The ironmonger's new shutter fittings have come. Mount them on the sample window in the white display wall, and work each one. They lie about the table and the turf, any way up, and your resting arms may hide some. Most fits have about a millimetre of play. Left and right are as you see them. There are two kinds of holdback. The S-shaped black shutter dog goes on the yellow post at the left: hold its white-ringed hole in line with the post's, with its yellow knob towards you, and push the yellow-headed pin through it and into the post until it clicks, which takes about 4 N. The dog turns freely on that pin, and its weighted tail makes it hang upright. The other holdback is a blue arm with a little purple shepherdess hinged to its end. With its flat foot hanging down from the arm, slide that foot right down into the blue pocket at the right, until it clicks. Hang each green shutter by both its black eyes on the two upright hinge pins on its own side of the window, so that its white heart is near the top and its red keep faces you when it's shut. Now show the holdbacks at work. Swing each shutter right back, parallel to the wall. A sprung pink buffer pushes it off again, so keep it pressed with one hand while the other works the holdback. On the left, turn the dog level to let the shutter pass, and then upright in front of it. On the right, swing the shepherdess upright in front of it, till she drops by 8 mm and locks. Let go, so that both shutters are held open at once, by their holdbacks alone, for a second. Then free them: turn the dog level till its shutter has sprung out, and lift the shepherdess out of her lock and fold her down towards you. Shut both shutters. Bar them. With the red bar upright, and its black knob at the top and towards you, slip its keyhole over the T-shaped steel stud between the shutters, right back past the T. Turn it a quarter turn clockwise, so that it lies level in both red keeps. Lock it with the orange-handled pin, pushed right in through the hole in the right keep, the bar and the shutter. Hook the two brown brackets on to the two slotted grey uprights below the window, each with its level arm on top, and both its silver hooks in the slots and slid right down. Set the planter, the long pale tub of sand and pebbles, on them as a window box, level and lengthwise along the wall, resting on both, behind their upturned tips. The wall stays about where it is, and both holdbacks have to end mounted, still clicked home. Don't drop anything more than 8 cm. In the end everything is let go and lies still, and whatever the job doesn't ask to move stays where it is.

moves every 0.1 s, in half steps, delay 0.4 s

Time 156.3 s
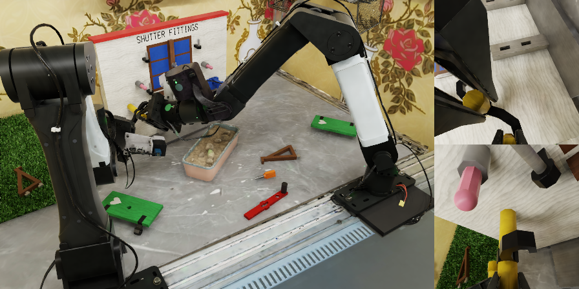C534 R452606440418536545555571544014 L447611436515520597480597484012

R499500496501498501490
R499500496
R499502496
R499502496
R499500496
R499502496
R499502496
hold
hold
R499502496
R499500496
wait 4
R501500501500500500514 L503500500500500500514
R500500506500502500511 L503500500500500500511
R501500504500502500510 L503500500500500500510
R503500506
R514494498 L496498487
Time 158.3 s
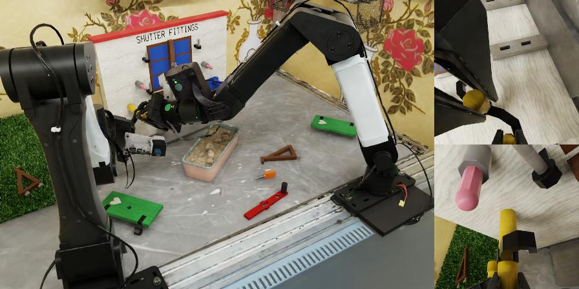C534 R452606440418536545555571544015 L447611436515520597480597484012

R521490491 L495496477
R529490487 L492492472
R527484491 L492480480
R527470491 L489472486507498502500
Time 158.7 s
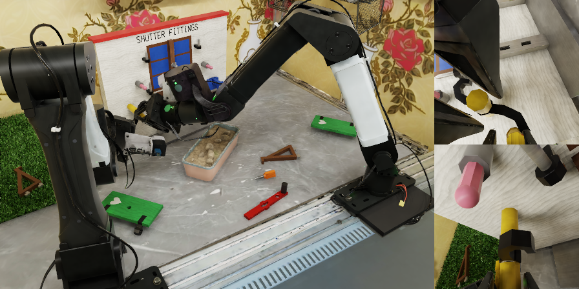C534 R451606440418535545554571545026 L447611436515520597480597483023

R527470491 L492474486506498503500
R528468492 L492478483
R528468492 L492478483
R528466492499504501500 L492482483
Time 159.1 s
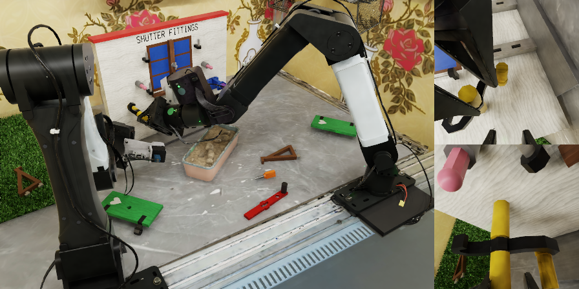C534 R454608439418536544555570545026 L448612431516522596481596481023

R526468495 L492486486
R523470498 L492488491
R517472498 L493490496
R516476499 L494490497
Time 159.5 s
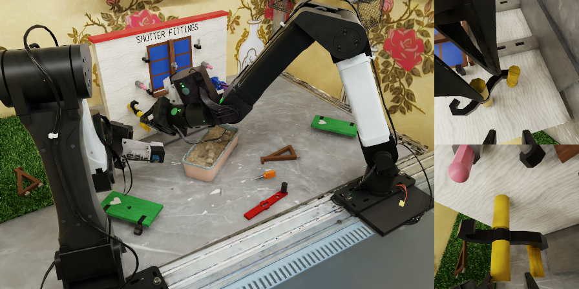C534 R456607437418536544555570545026 L447611429515521597480596482023

R513476499 L494490497
R514476500 L494490497
R513474499 L493490498
R513476499 L493490498
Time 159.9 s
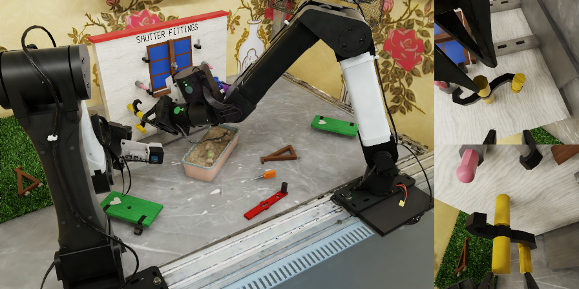C534 R457606437418536543555570545026 L447610428515521597480596483023

R513476499 L493490498
R513476499 L493490498
R513476499 L493490498
R513476499 L493490498
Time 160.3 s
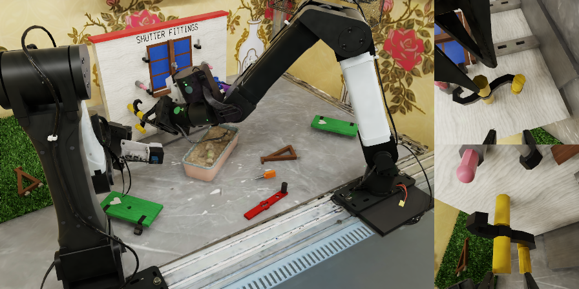C534 R457606437418536543555570545026 L447610428516521597480596483023

R513478499 L496492498
R510488502 L499496499
R508500503
R506510503
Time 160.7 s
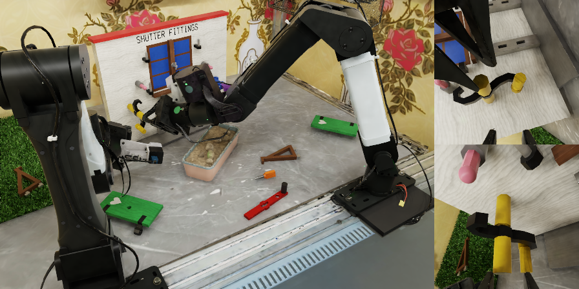C534 R457605437417536543555570545026 L447610428515520597480596483023

R506510503
R504506502
R504506502
R504506502
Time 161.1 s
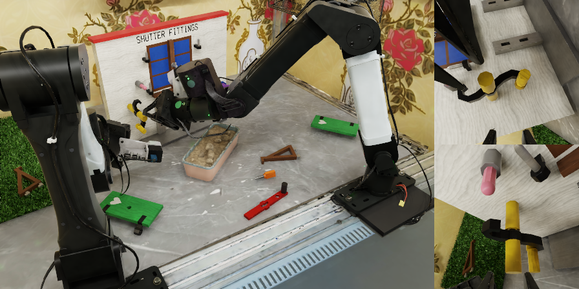C534 R458602437417535544554571545026 L446609428515520597479596484023

R504506502
R504506502
R503504503
hold
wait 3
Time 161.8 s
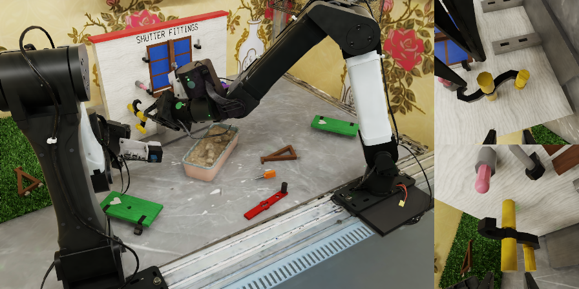C534 R458603437418536545555571544026 L446609428515520597480596483023

R513494493 L496496484
R527488485 L494494467
R548478504511498500500 L496494476499492493540
R559470524524496502500 L504498493498486486540
R561466541532494502500 L507504510496482479540
R561462552538492505500 L505508511495474474527
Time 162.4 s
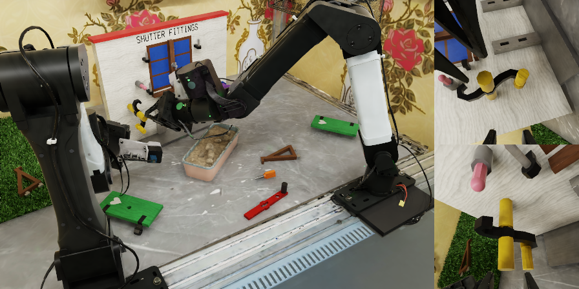C534 R460603436418537545556571544026 L446609426514520597480596483023

R560456551541488505500 L498506510495468472517
R550452541539486507500 L493506507495468472500
R549448537542484507500 L489506505495466472500
R550446535544482508500 L487504504495464472500
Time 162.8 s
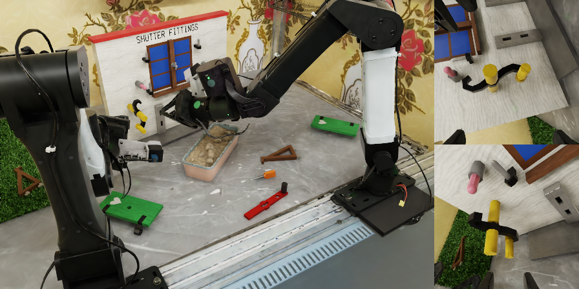C534 R470602439419534548557565550026 L446608424510520597485597482078

R550454532542482507500 L490502504496466473500
R552452534544482505500 L490502504496464473500
R552448534547480505500 L489502503498462472500
R549450528544480505500 L490500504498464472500
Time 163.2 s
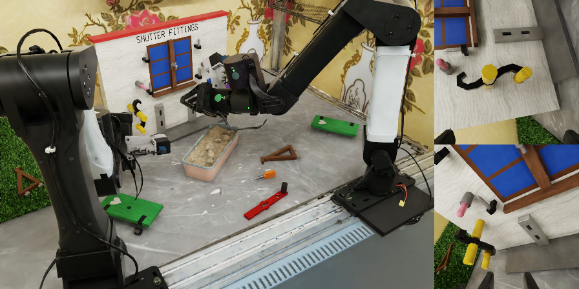C534 R482598447418526551556556561026 L447609425500522598498598478088

R552450528544480505500 L489496505499462473500
R552450525547478505500 L487492507499462473500
R549456522545480504500 L490490507501464475500
R552454522545478504500 L490492504499464473500
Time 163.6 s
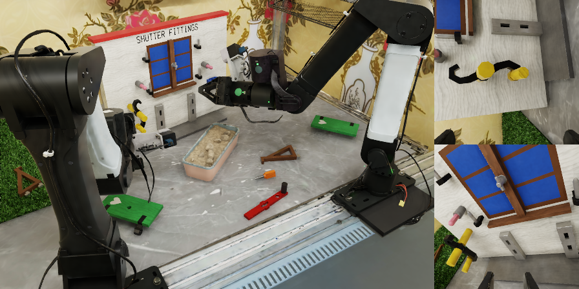C534 R493593455416517552554544572026 L448610425490526596512596475088

R552452520547476503500 L491496503499462473500
R550454518545478504500 L491498503499464473500
R551456515547478503500 L493498501499464473500
R553460513548476501500 L490498498499462473500
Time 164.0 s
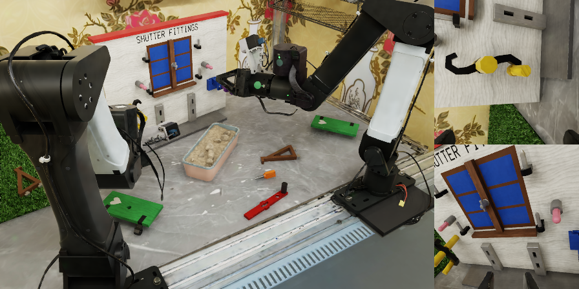C534 R503589462415508551551531580026 L448610425479530593526594476088

R551466513545478498500 L493494498501464475500
R528478501534480498500 L494494497501460472500
R503494486520480498500 L496496493498456469500
R492504483510484496500 L497498489498452466500
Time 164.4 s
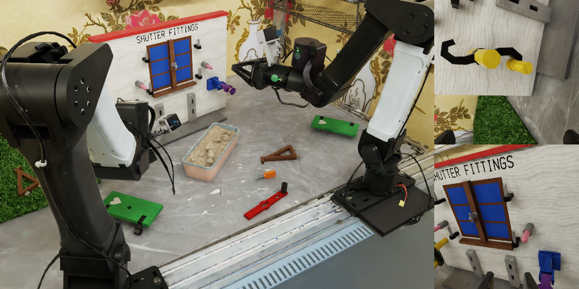C534 R514583469413497548547516587026 L448611425469535588540589478088

R492508488506488497500 L496498484497450465500
R492510491503492497500 L493504479497448465500
R494510494503492497500 L494506476495448466500
R494512497503494497500 L495506472495448466500
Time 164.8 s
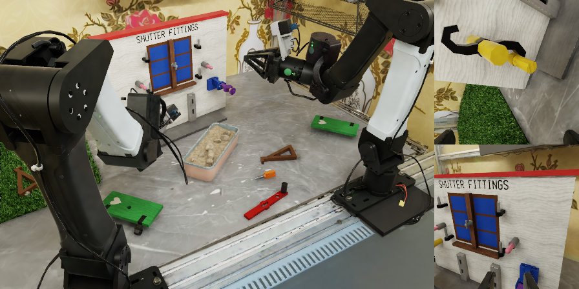C534 R520579471410490543543503590026 L449611425460541582554583484088

R496510498503494497500 L496506470494448467500
R494512497502494496500 L497510467492448469500
R494512497500494497500 L497514465491450470500
R494512497 L498520460488450470500
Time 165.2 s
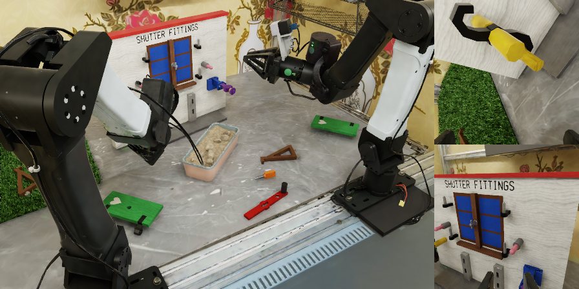C534 R520578471410489541541502591026 L449610423452551571570571496088

R496512498 L498520458488450470500
R496512498 L501518458488450470500
R496512498 L502518456488452470500
R496512498 L504520455487452469500
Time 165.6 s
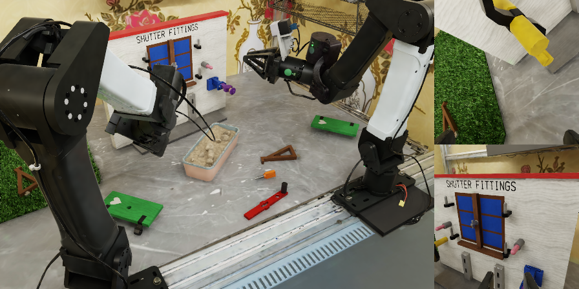C534 R520578470409489541541501591026 L450609421448561559581558512088

R496512498 L505520453487454469500
R496512498 L508520454488454467500
R496512498 L508518451488454467500
R496510498 L505516451487452469500
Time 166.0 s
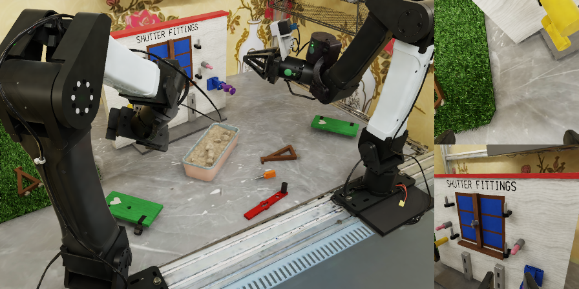C534 R520578470409489541541501591026 L450609416447571545585545529088

R499506501 L505516451487452469500
L507514449485452467500
L508514448485454467500
L510512446485454467500
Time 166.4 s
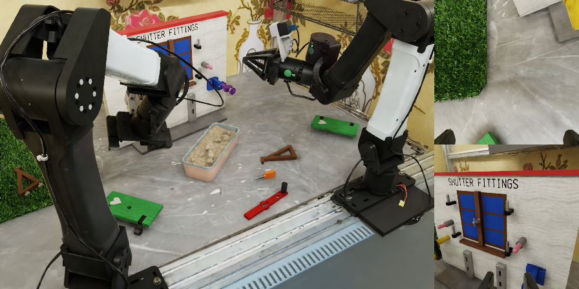C534 R519580470408491539539502592026 L452611410453583531583529547088

L511510448487454469500
L511504445487454469500
L513500447488454467500
L514496445491454467500
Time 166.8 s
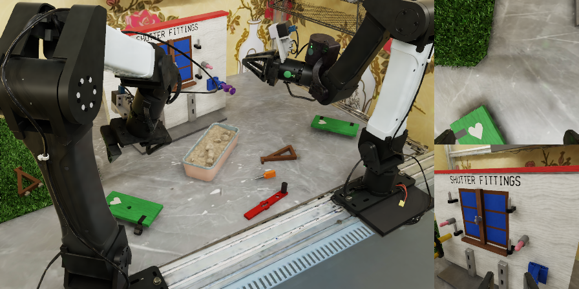C534 R519580470408491538538502592026 L452612405462590521577519561088

L514494442491456467500
L514498437489458469500
L513506435487462471500
L513508441485468476500
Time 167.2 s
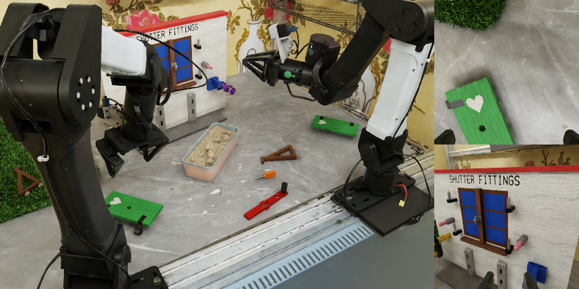C534 R519580470408491538538501592026 L453614399474596509564510576088

L510512452486476483500
L508514462488482487500
L505518465489486491500
L504518469489488494500
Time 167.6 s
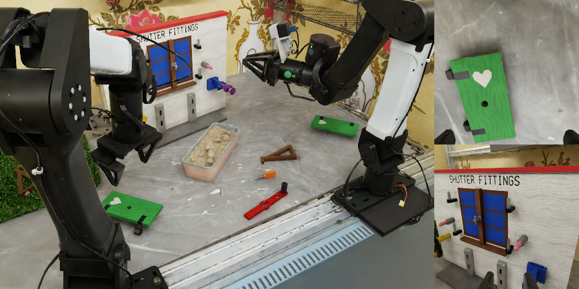C534 R519580470408491538538501592025 L455613392489599506549501587088

L503516475492490494500
L502514479493490496500
L500512483494490497500
L499506487496492498500
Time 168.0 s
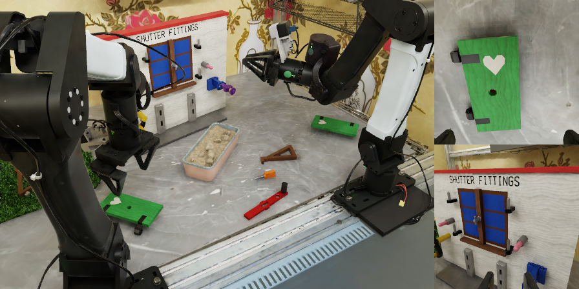C534 R519580470408490538538501592025 L456616388496600501541500591088

L499504490494494500500
L496502490496496501500
L497502489493498501500
L496502487493498501500
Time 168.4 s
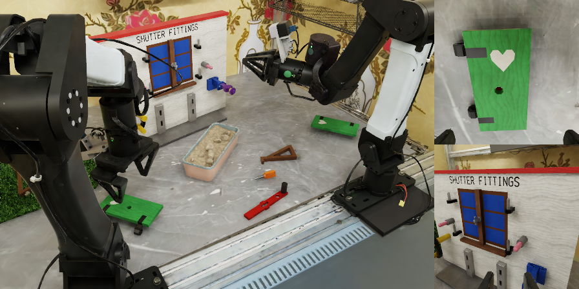C534 R519580470408490538538501592025 L456617386499600500539500592088

L496502487493498501500
L496502487493498501500
L496502487494498503500
L497502489494498503500
L496502487494498503500
L496502487493498501500
L496502487493498501500
L496502487493498501500
L498502486494498503500
L499502487494498503500
L498522486494498503500
L496538484494498503500
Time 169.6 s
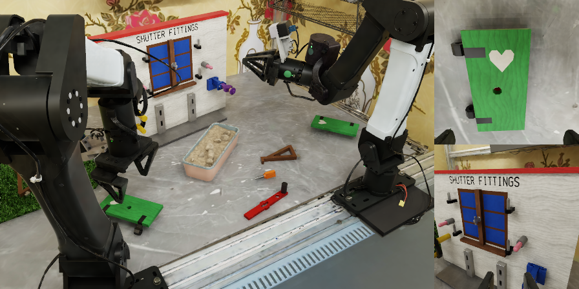C534 R519580470408490538538501592025 L456618386500600501537499593088

L498538486494498503500
L496536493
L497534500
L497532497
L496532496496496501500
L497528497496496501500
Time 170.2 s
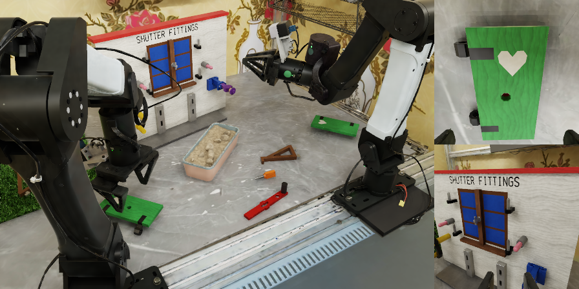C534 R519580470408490538538501592025 L456622384500600500537500593088

L496528496494496503500
L497528494494498503500
L497528494494498503500
L497528491494498503500
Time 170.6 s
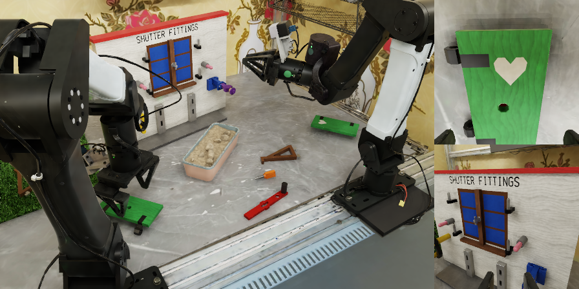C534 R519580470408490538538501592025 L456626385500600501537499593088

L497524494493498501500
L497518491493498501500
L499512493493498501500
L497510491493498501500
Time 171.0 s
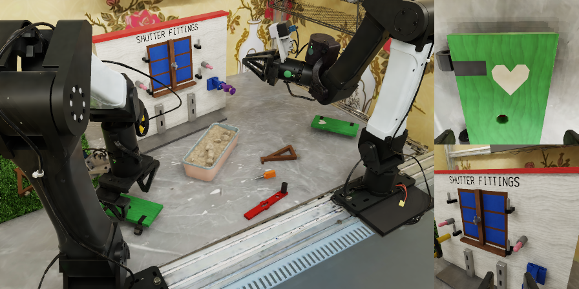C534 R519580470408490538538501592025 L456628385500600501536499593088

L497510491493498501500
L497510489493498501500
L497510489493498501500
L497510489491498503500
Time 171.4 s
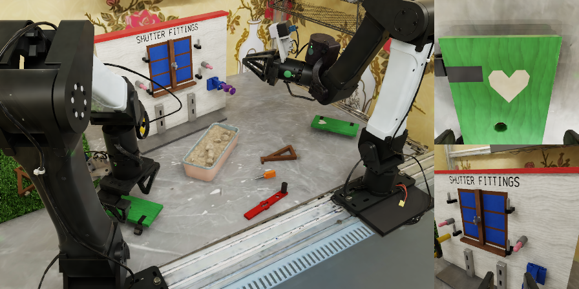C534 R519580470408490538538501592025 L456630385500600502536498593088

L497510489491498503500
L497508489491498503500
L497508489491498503500
L497508489491498503500
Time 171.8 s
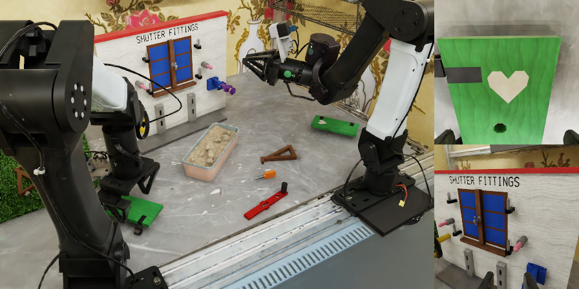C534 R519580470408490538538501592025 L456630385500600502536498593088

L497508489491498503500
L497508489491498503500
L499508490493500501500
L497504491
L497502494
L497500494
L497500494
L497500494
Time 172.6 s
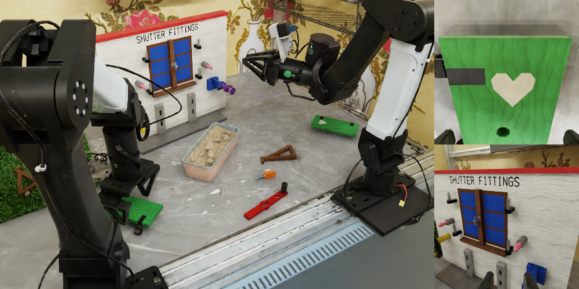C534 R519580470408490538538501592025 L456631385500600500535500594088

L497500494
L497500494
L499500496
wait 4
L497500500500500503460
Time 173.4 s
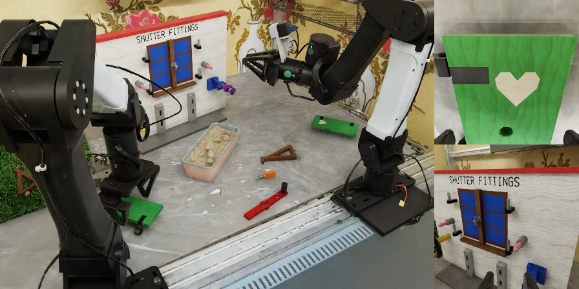C534 R519580470408490538538501592025 L456631384500600499535501594088

L499500501500500503460
L499500501501500501460
L499500501500500500460
L499500501500500500460
L499500501500500500460
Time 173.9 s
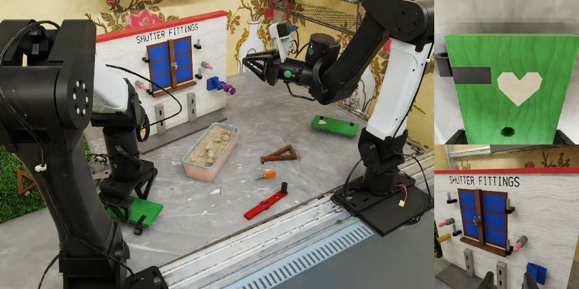C534 R519580470408490538538501592025 L456631384500600498535502594065

L503470503501502501490
L504440504
L515420527514510506490
L521412549527518511490
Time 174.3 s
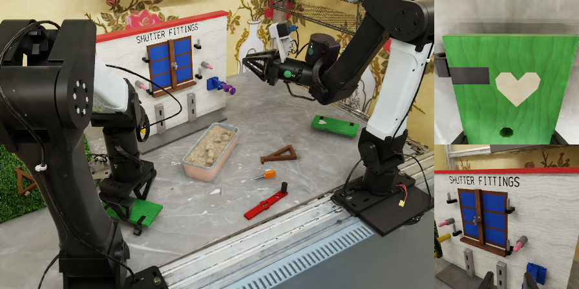C534 R519580470408490538538501592025 L456631384499600498535502594062

L533426560535526514490
L534438567538528516490
L534446576542528518490
L533444590548530518490
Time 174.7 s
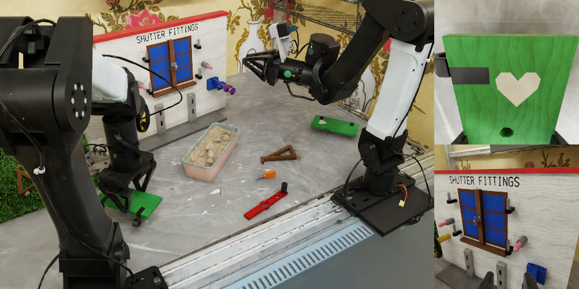C534 R519580470408490538538501592025 L457624386498600500537500593062

L534438600553530518490
L537432606556532518490
L538428607558532517490
L540426608559532516490
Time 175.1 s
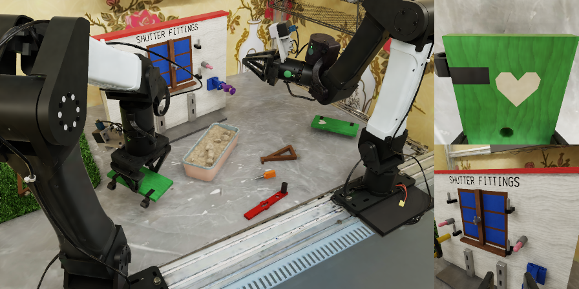C534 R519580470408490538538501592025 L463617394491598515553491585062

L541424610560534517490
L543420611560534517490
L545418614562534516490
L547416613562534516490
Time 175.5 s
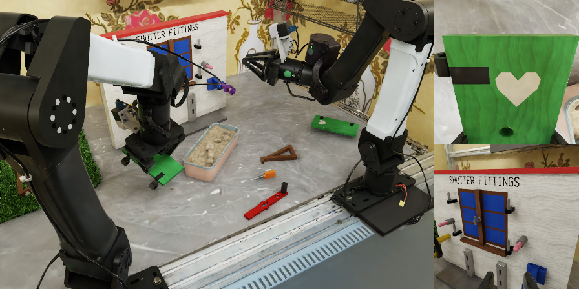C534 R519580470408490538538501592025 L468612403488594533565483574062

L551416614562534516490
L552418613560536517490
L554416612560536517490
L554412609562536516490
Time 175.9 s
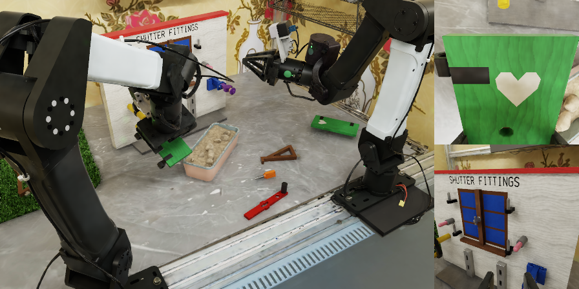C534 R519580470408490538538501592025 L474605416488582556579474555062

L553408607563536514490
L553404607563534514490
L556404605563536514490
L560400603565538513490
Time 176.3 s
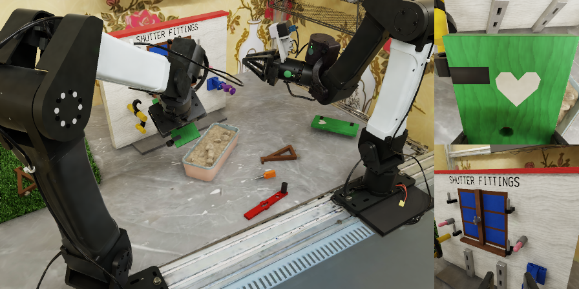C534 R519580470408490538538501592025 L479601427492571570588472538062

L564390602566540511490
L564378602568542510490
L549384580559532504490
L548384576559532504490
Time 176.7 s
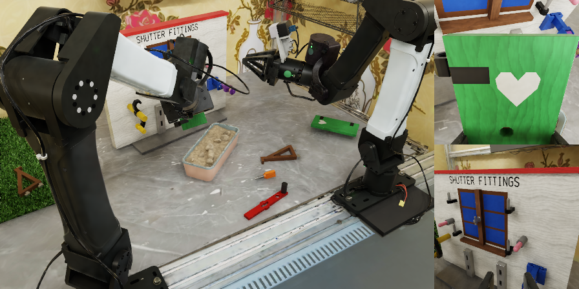C534 R519580470408490538538501592025 L484597439498556583595476518062

L552384575561534506490
L557384586563538509490
L559382585565540510490
L547390561558532506490
